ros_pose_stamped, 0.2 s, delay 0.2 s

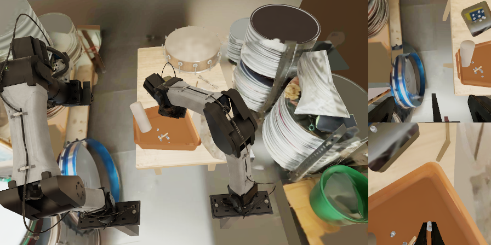R 360 -27 89, 39 -15 -91, -29 -95 4, 7. L 277 274 306, 47 -1 -88, 1 -100 2, 92. Camera -174 -29 833, 54 -3 -84, -7 -100 -1
right_pose: {position: {x: 0.3595, y: -0.0265, z: 0.0892}, orientation: {x: 0.966, y: -0.142, z: 0.208, w: 0.049}}
right_gripper: {position: 0.0070}
left_pose: {position: {x: 0.2770, y: 0.2745, z: 0.3060}, orientation: {x: 0.971, y: 0.004, z: 0.240, w: 0.007}}
left_gripper: {position: 0.0922}

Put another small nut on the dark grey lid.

right_pose: {position: {x: 0.4544, y: 0.0108, z: 0.1210}, orientation: {x: 0.964, y: 0.140, z: 0.222, w: -0.030}}
right_gripper: {position: 0.0000}
left_pose: {position: {x: 0.2770, y: 0.2744, z: 0.3062}, orientation: {x: 0.971, y: 0.003, z: 0.240, w: 0.007}}
